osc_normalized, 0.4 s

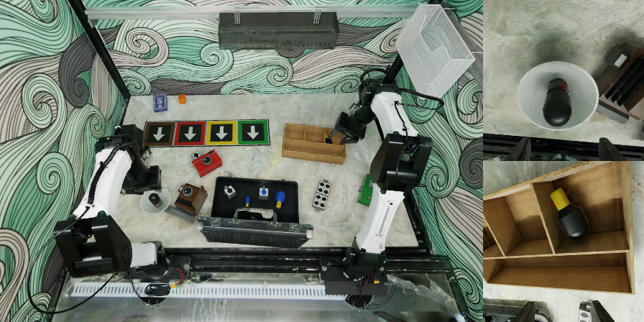R 433 -306 112, 7 32 -95, -38 -87 -32, 42. L 211 332 137, 0 0 -100, 13 -99 0, 53. Camera -136 26 888, 52 2 -85, 1 -100 -2

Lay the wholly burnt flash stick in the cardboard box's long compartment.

[-0.588, 0.205, -0.098, -0.292, 0.070, 0.021, 0.10, 0.000, 0.000, 0.000, 0.000, 0.000, 0.000, -0.18]
